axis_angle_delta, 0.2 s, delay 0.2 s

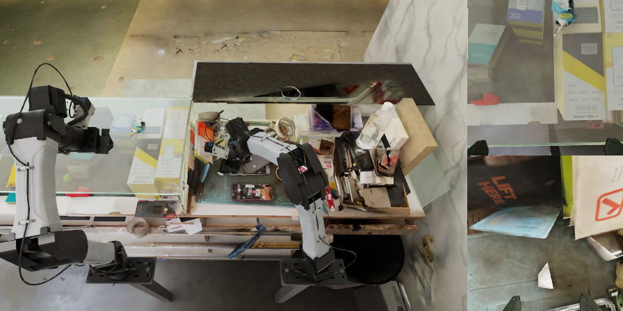R 376 -9 59, 9 48 -87, 99 -17 1, 47. L 281 354 322, 47 -1 -88, -1 -100 1, 92. Camera -173 -45 938, 56 0 -83, 1 -100 1

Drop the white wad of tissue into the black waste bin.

right position: -0.5 0.1 -4.6; rotation: -0.73 0.32 0.60 7.3; gripper: 4.2
left position: 0.0 0.0 0.0
